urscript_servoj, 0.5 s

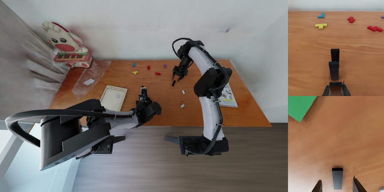R joints 7 157 151 -94 -6 33, 466 -235 28, -18 9 -98, -46 -89 0, 36. L joints -62 115 48 23 -59 -38, 313 26 54, 93 7 -35, 7 -100 -2, 14. Camera 68 15 564, 42 1 -91, 1 -100 -1
servoj([0.1199, 2.7363, 2.6365, -1.6473, -0.0985, 0.5844]) # right
rq_move(154) # right
servoj([-1.0857, 2.0044, 0.8312, 0.4009, -1.0268, -0.6670]) # left
rq_move(217) # left

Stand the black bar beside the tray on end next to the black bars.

servoj([0.1161, 2.8047, 2.7047, -1.6800, -0.1098, 0.5784]) # right
rq_move(156) # right
servoj([-1.0792, 2.0157, 0.8282, 0.4154, -1.0209, -0.6725]) # left
rq_move(255) # left
